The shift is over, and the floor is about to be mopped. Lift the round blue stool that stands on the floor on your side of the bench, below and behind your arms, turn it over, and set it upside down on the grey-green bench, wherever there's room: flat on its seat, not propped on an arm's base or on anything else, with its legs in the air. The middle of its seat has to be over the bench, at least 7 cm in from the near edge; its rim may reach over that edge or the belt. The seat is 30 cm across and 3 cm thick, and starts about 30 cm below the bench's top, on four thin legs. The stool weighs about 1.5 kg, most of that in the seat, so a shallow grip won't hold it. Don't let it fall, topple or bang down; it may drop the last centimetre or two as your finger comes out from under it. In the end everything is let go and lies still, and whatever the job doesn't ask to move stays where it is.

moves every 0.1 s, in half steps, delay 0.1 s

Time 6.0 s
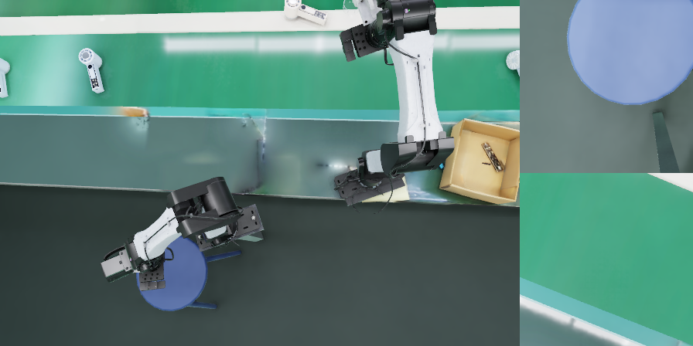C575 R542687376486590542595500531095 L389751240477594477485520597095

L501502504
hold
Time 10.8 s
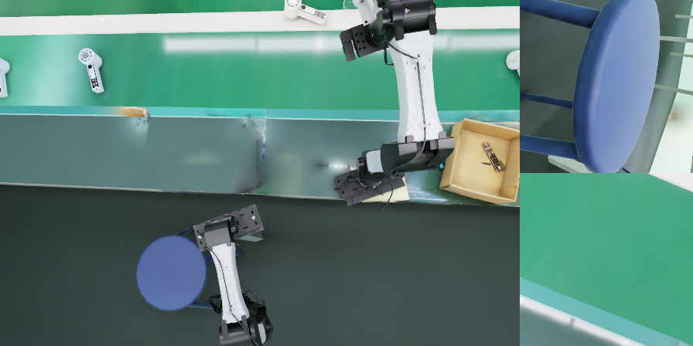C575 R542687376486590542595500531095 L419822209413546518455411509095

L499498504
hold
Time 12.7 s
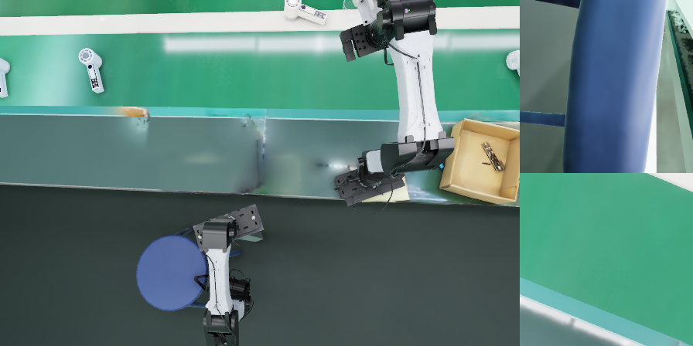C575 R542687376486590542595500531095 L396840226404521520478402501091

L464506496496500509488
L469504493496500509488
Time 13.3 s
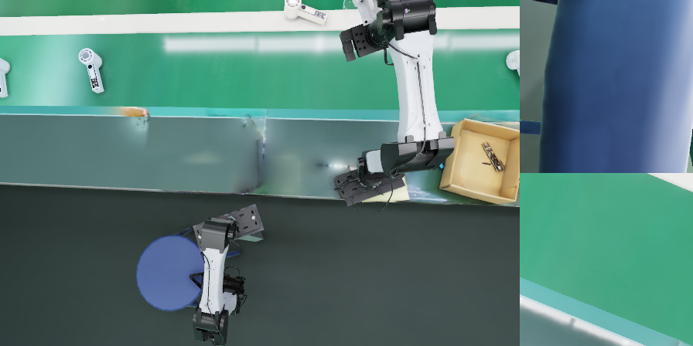C575 R542687376486590542595500531095 L390841228404517522482402500077

L481500494494502507494
L480498496494502507500
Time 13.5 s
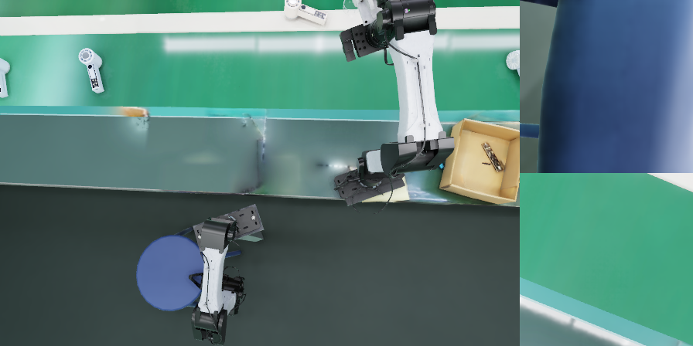C575 R542687376486590542595500531095 L389841228404517521483401500073

L483498492492502507500
L488496489493502505500
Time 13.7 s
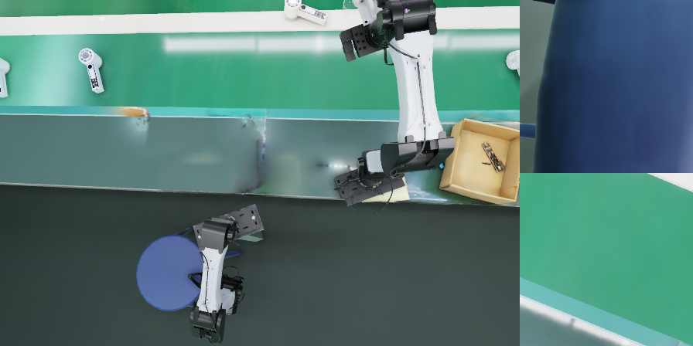C575 R542687376486590542595500531095 L388841229404516522484401499072

L492496488493502505500
L492494488493502505500
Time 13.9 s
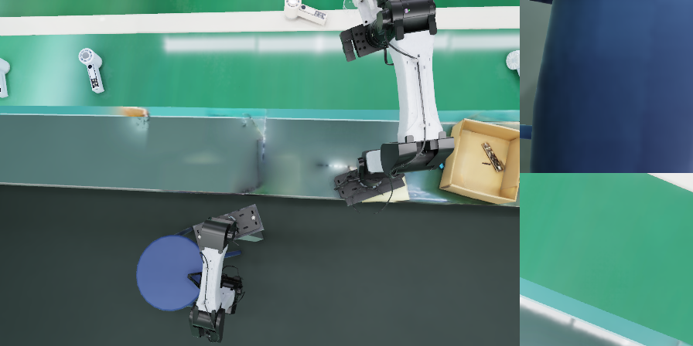C575 R542687376486590542595500531095 L388841229404516522484401499072

L492494490493502505500
L494494490491502504500
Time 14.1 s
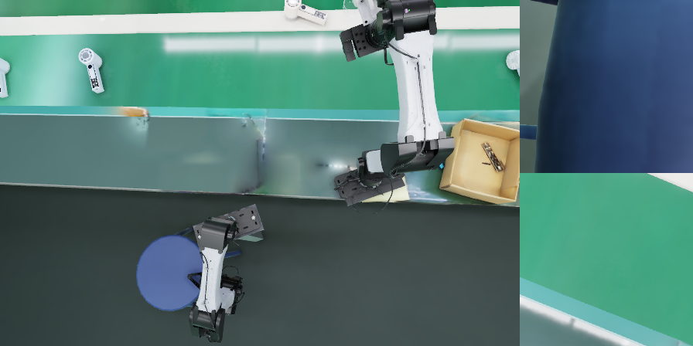C575 R542687376486590542595500531095 L388841228404515522484401499072

L494496490493500505500
L496496491493500503500
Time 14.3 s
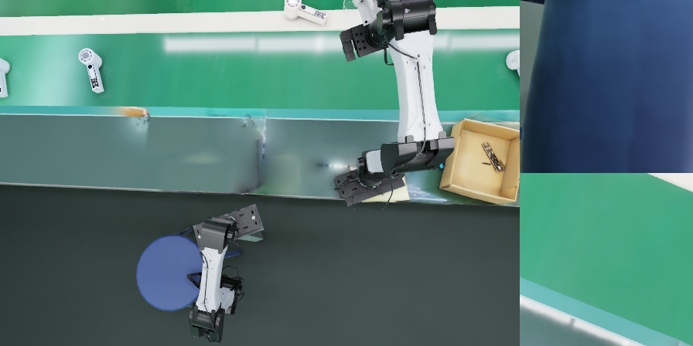C575 R542687376486590542595500531095 L388841228404515522485401500072

L497496493
hold
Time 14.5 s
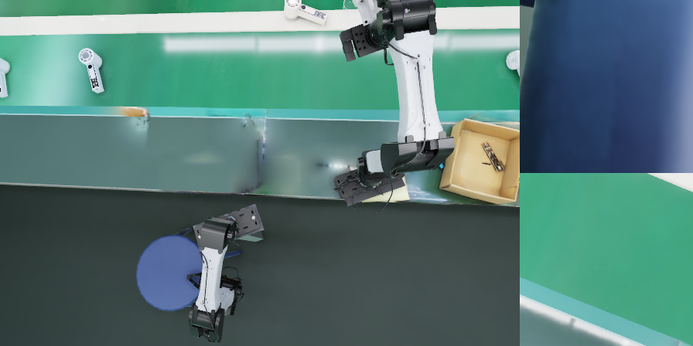C575 R542687376486590542595500531095 L387841227403515522486401502072

hold
hold
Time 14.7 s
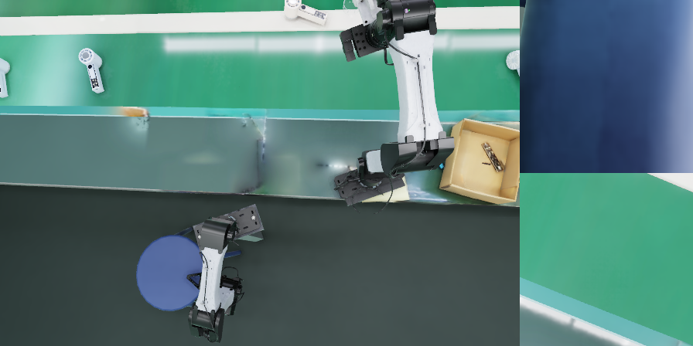C575 R542687376486590542595500531095 L387841228403514522486401503072

hold
hold
L498500498500500500460
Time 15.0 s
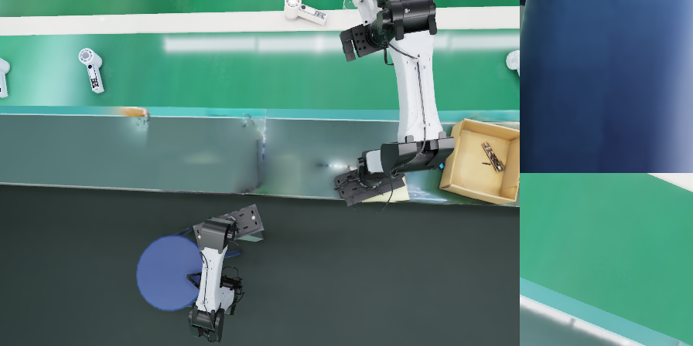C575 R542687376486590542595500531095 L387841228403514522486401502072

L499500496500500500460
L498500498500500500460
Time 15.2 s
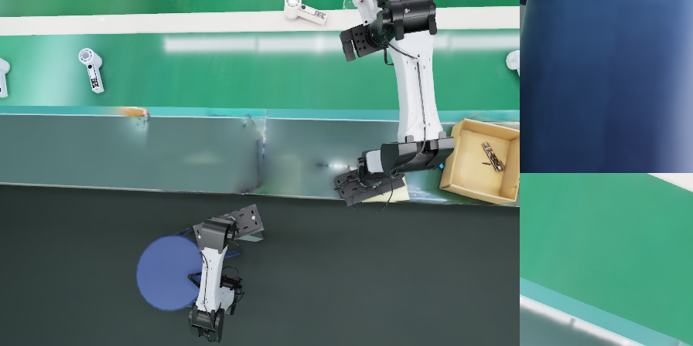C575 R542687376486590542595500531095 L387841228403514522486401502044

L500500498500500498465
L500502498502500498466
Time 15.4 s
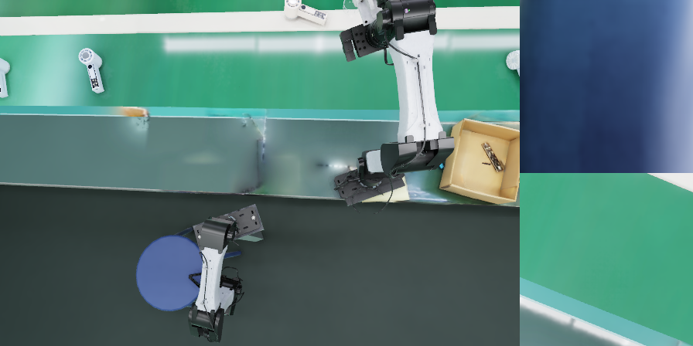C575 R542687376486590542595500531095 L387840228403513522487401503034

L502504498501498496466
L502504498
